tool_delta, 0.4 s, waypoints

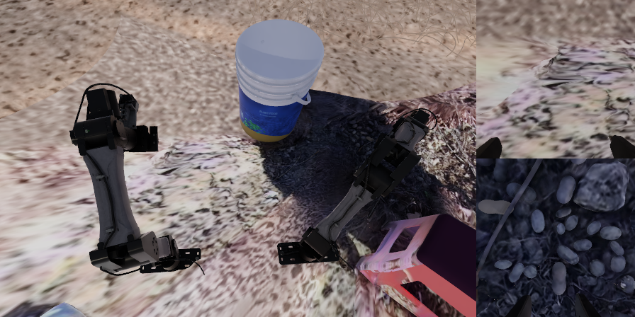R 550 910 528, 13 97 23, 84 1 -54, 38. L -290 642 420, -1 87 50, 100 -1 4, 92. Camera 931, -1 87 49, 100 1 0

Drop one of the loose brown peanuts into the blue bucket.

R490504539501502500499
